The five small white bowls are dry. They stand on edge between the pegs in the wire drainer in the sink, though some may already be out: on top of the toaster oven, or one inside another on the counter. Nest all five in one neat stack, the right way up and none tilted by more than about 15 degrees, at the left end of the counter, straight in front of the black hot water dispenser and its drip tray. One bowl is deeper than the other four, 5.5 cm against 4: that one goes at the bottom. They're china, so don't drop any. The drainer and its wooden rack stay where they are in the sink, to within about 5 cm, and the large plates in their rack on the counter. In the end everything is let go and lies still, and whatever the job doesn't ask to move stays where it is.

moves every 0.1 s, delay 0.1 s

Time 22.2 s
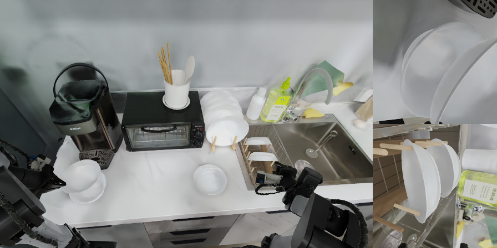C547 R605681354498546589500411546043 L397673327544586524574450545005

R501502499
hold
hold
R505497513506501498500 L500510502503500499495
R509493526513502496500 L501520504506501498495
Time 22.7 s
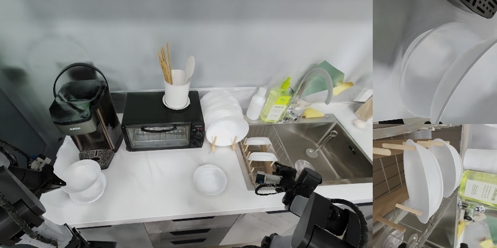C547 R605682354499546589500411546043 L397673327544586525574449545005

R509500533514502498500 L502528502505501498495
R506501536514501499500 L502532500504501498495
R505501532510501500500 L500527500503501500495
R505499530507501500500 L500523500
R505495528506501499500 L500519500502501501495
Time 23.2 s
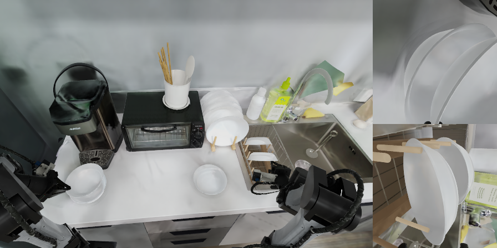C547 R606691363499542591501409542043 L399682327547584527571446544005

R503498526504501500500 L501517499
R502501525 L502512499500501500495
R501501524 L503508497
R501499518502500501491 L503505497500501499523
R500497512502500501491 L503505497500501499523
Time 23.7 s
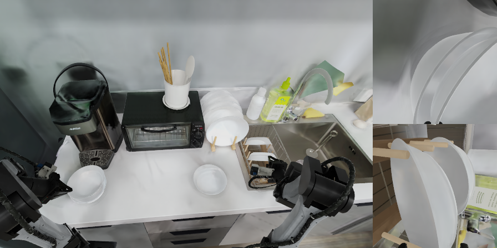C547 R607693371499540592501408540041 L398685327547584528572446544008

R501495508502500501478 L503505496499501499517
R500495507502500501483 L502506495
R500490510505500501487 L501507495
R500489511506501502495 L501507495
R500485512509500501493 L502507494
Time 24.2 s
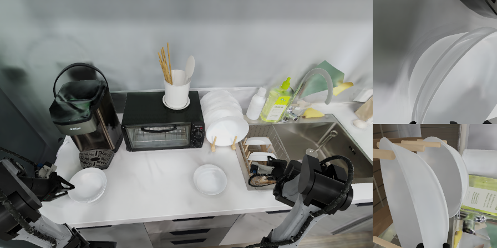C547 R607692373499537593500407537015 L399685328548583529571444543027

R500482512512500500500 L503506494498502500500
R500481511513500500495 L500495489497502499500
R500481509513500500500 L494482486497503499500
R500483508511499500490 L489468487497502499500
R499486506509499500491 L487461490
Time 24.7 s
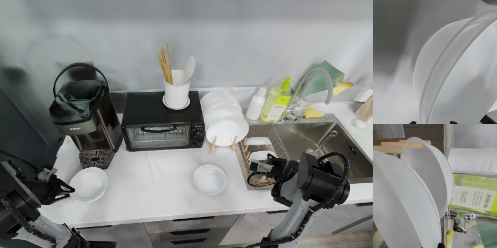C547 R607689376499528596501404528007 L399684325551582527569443544027

R498489499501499502494 L496452494497500499500
R497490492494500504495 L506446497496498498500
R496486485486500505495 L526451499496496500500
R494484480480499506495 L543457500497494502500
R492480474469499506495 L560465498497493502505
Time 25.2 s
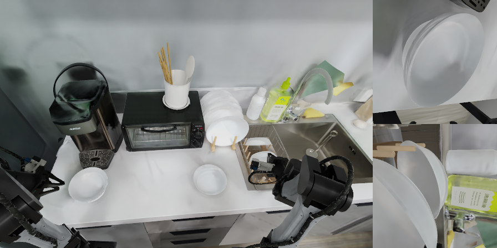C547 R606685374498533595504406533005 L399669325550583526570444544027

R489480468458498507495 L564471496496491500505
R491475470457501511495 L563474497496489499505
R492476468455504516495 L561475499496487499500
R490481469455507524495 L559476502497485499500
R489477474459510529495 L557476505498484500500
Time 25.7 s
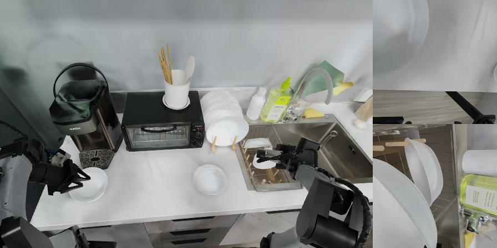C547 R606671371495563578511423563005 L426658324547585523573448545033

R487484475461512533495 L554476508499483502500
R485497472460513536495 L553475510501483502500
R480502470459515537495 L553471513504483502506
R476495471461516537495 L554466516507484502506
R466490474464519535495 L555465516508486500505
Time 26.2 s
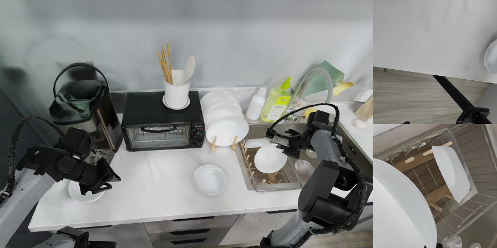C547 R607665370481587545540465585005 L453652320544588518575454547037

R458489475465521533495 L555467516508488499500
R441494476470524526495 L544476516508491498500
R425498479474525520495 L535483516509494497500
R410499476477524516495 L523489516509495495500
R408497472479524512495 L518493517509496495500
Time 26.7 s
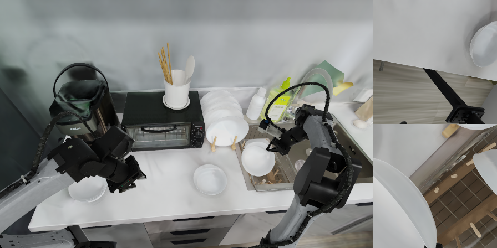C547 R592667366465592519564509576005 L472649320540590518577456546040

R413492471480524509495 L512494514507497496500
R416492473481525508495 L506495510506497498500
R416495474480524509495 L503493508505497498500
R416498472479524509495 L502492507506497497500
R415497473479524509495 L502491507505497497500
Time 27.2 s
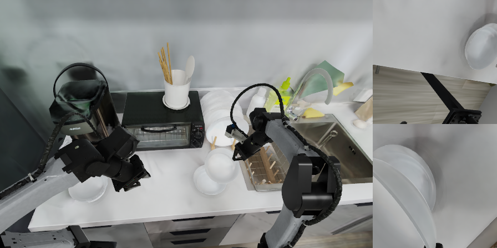C547 R556671356462592502577531556005 L475650321541589519577455545040

R413496473479524510495 L502491508506497497500
R416495475480521511495 L503488508506497497500
R421497475480519511495 L503489508506497497500
R440499478483513509495 L503489507505498497500
R454500481487506507495 L502490505505499497500
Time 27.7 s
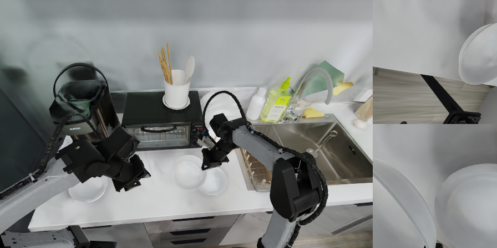C547 R525674345458590490584543533005 L475650322541589521576454546040

R473495489492504507495 L502492503503499498500
R484492494495502506495 L501494502
R490489496497502506495 L501496501
R491490496497501506495 L501498501
R491490496497500506495
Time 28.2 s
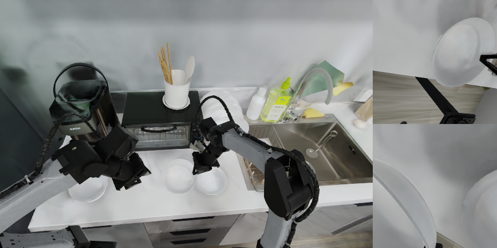C547 R518676342457589486585545526005 L475648323542587525575451545040

R492490495497499506495
R492490496498499506495
R494491498499499504495
R496493499
R498495499
